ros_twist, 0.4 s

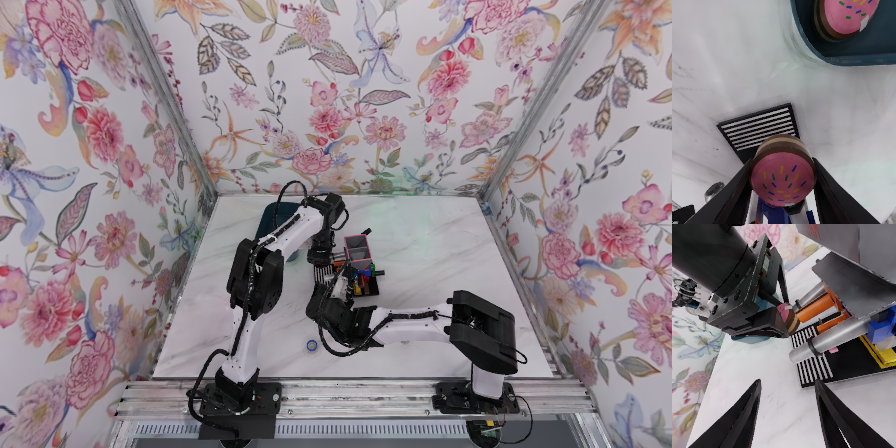R 261 92 118, 84 26 -47, -5 -84 -55, 55. L 377 107 98, 7 1 -100, 98 -16 7, 58. Camera -124 71 882, 63 -1 -77, 0 -100 1

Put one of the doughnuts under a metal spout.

right_twist: {linear: {x: 0.000, y: 0.000, z: 0.000}, angular: {x: 0.00, y: 0.00, z: 0.00}}
right_gripper: {position: 0.055}
left_twist: {linear: {x: 0.000, y: -0.018, z: 0.002}, angular: {x: 0.01, y: 0.02, z: 0.02}}
left_gripper: {position: 0.057}
